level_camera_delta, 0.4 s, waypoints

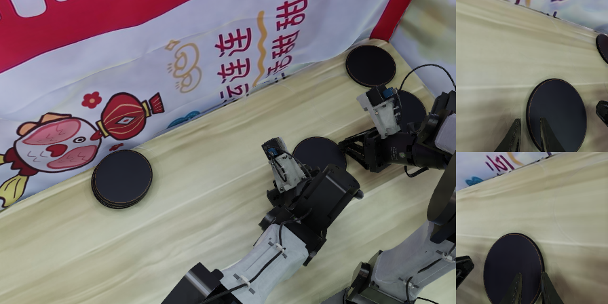R 233 781 357, -67 64 38, 72 44 54, 21. L 129 783 300, 4 65 76, 85 -42 32, 22. Camera 817, 0 92 40, 100 0 0

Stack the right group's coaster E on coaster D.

R501500500500500500499 L497502501500499501499
